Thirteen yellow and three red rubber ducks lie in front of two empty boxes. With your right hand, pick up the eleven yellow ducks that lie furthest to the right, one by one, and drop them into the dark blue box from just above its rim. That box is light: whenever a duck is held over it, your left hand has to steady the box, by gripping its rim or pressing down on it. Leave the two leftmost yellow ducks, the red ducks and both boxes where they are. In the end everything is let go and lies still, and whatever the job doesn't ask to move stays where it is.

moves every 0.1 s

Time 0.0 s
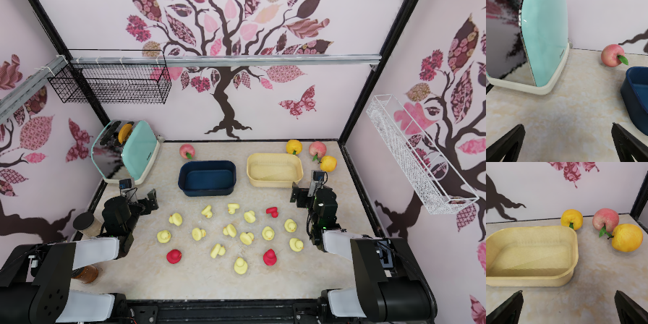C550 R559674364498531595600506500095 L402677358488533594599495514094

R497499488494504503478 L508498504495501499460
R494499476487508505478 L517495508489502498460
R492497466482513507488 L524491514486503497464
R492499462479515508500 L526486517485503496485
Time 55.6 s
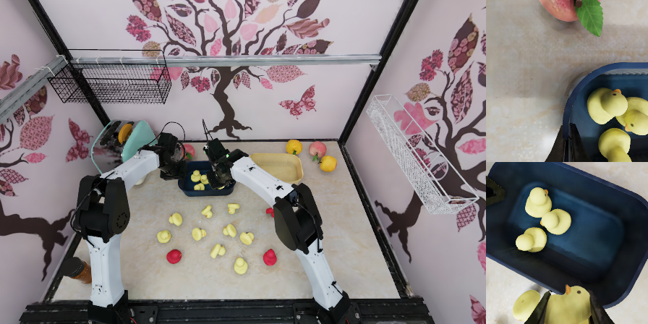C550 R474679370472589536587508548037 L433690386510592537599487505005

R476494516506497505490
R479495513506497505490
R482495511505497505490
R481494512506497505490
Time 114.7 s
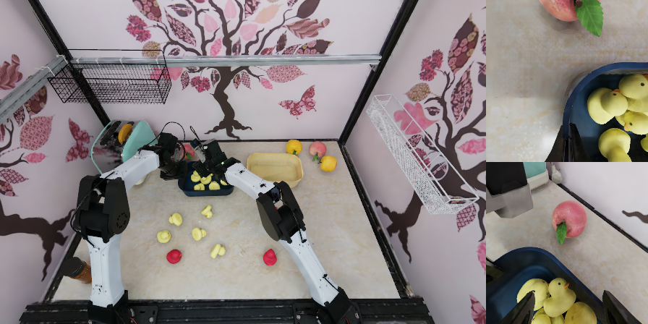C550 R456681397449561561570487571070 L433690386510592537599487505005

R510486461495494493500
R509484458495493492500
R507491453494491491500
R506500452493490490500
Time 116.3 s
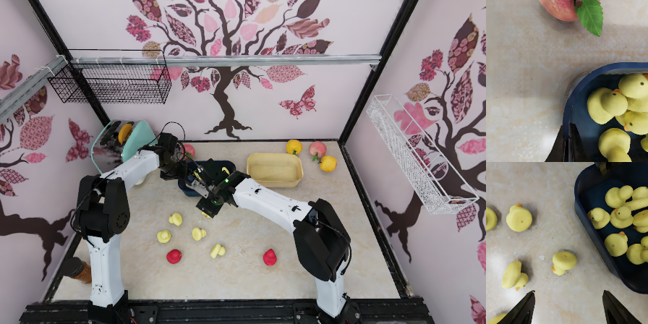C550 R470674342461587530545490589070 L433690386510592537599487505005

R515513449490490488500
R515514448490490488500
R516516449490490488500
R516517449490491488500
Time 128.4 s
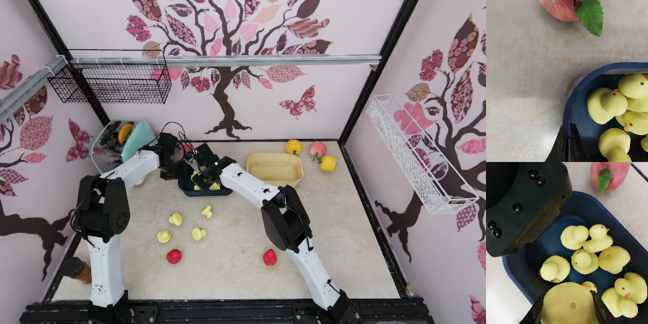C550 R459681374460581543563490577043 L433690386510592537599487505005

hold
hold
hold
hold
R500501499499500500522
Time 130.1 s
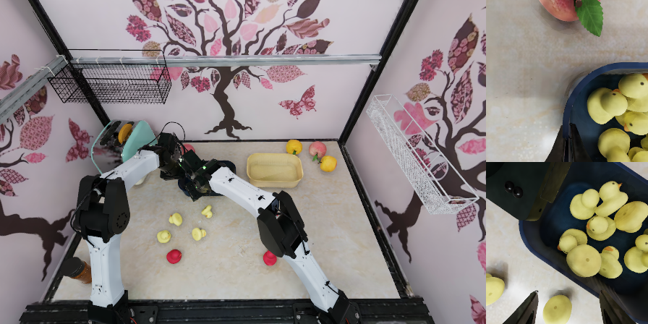C550 R459681360475590537582499557063 L433690386510592537599487505005

R518489462489527497500
R517493466490526497500
R516497470492523497500
R513497476494520498500
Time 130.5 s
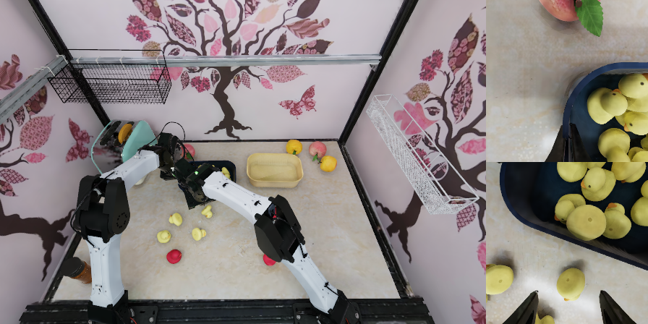C550 R461682350486594531593502537063 L433690386510592537599487505005

R511495484496514498500
R511497487497512498500
R510498489497510498500
R508500490498509498500
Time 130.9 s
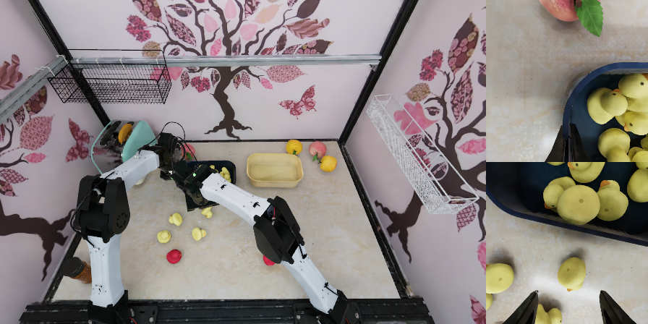C550 R463683347490595528597503526063 L433690386510592537599487505005

R507502489498508497500
R507503489497507497500
R508505489497506496500
R508507489497506496500
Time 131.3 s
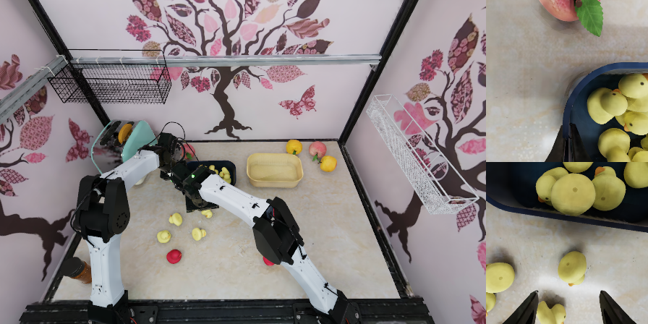C550 R463684345491596527598504519063 L433690386510592537599487505005

R507506491498505496500
R506506492498503496500
R506505494498501496500
R507505495499500496500
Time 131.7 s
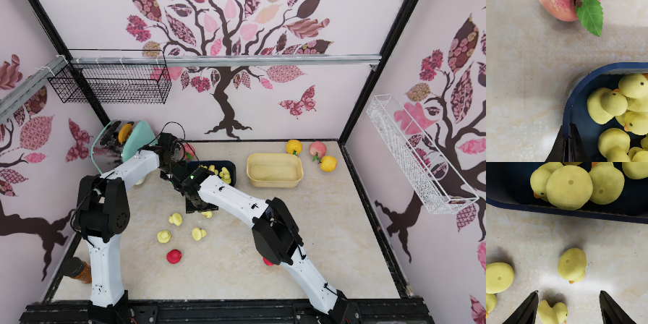C550 R463684344492596526599504516063 L433690386510592537599487505005

R506503496499500496500
R506502496499500496500
R505502496500500497500
R504501498
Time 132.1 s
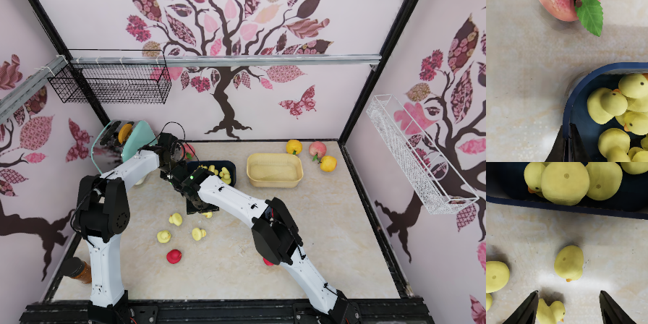C550 R464685343494597525599502515063 L433690386510592537599487505005

R502501499
R502501499
hold
hold
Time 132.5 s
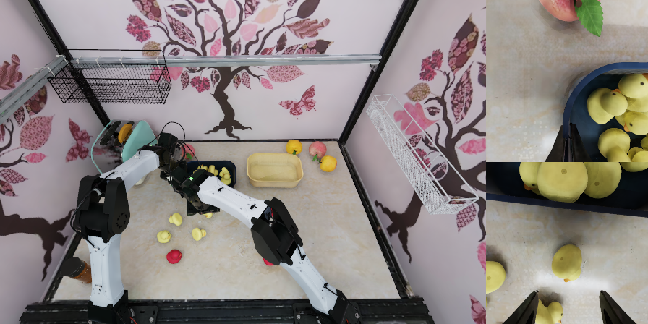C550 R465686342496597525599500516063 L433690386510592537599487505005

R500498500
R499496501
R498495501
R498494502
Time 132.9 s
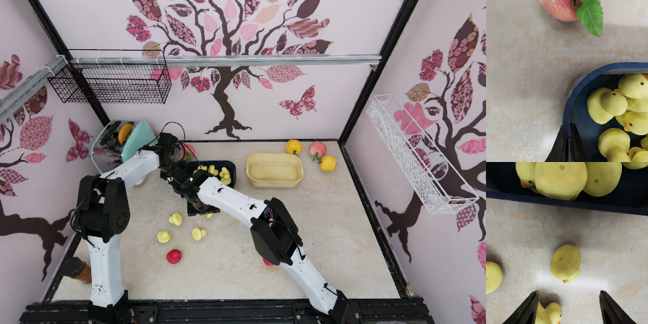C550 R465687342497597525599499516063 L433690386510592537599487505005

R498494501
R497504505
R496514508
R497522510
R499528509
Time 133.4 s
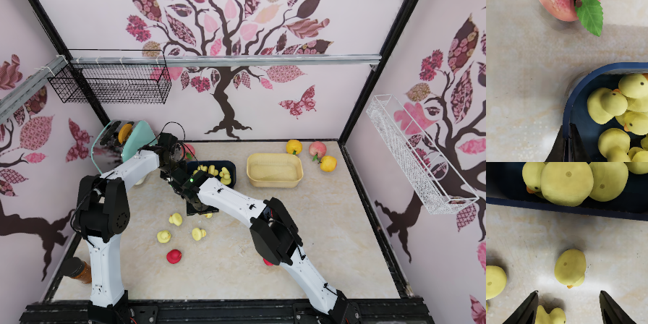C550 R463688343494596527599502516063 L433690386510592537599487505005

R499529508
R499525506
R501526506498499498500
R503528505497499497500
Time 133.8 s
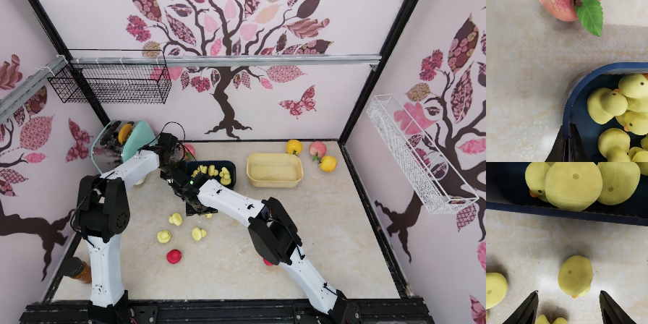C550 R462690345492596528599503516063 L433690386510592537599487505005

R504529505497499496500
R504530505497499496500
R504529504497499496500
R504528505497499497500
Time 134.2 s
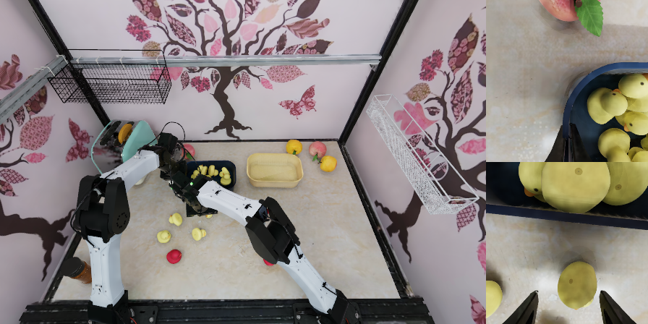C550 R461694345493596528599503515063 L433690386510592537599487505005

R505526504497499497500
R506524503497499497500
R506522502497499497500
R505520501497499497500
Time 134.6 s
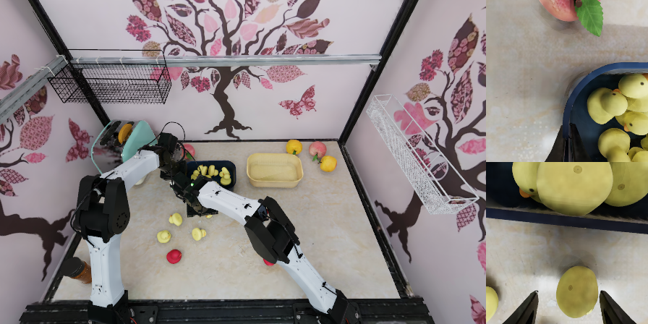C550 R462695346493596528599503515063 L433690386510592537599487505005

R505519502497499497500
R505518501497499497500
R505516501497499497500
R503511500498499498500
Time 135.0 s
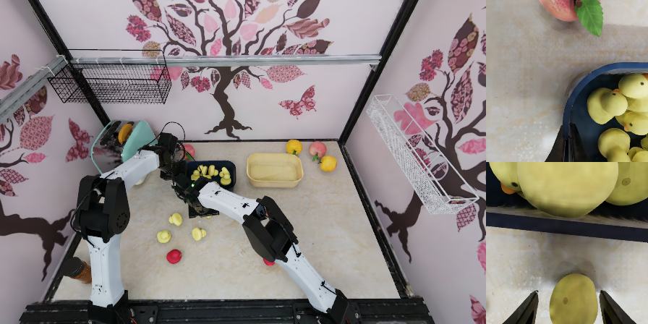C550 R463699347495596526599501515063 L433690386510592537599487505005

R501504499
hold
R499499498
hold
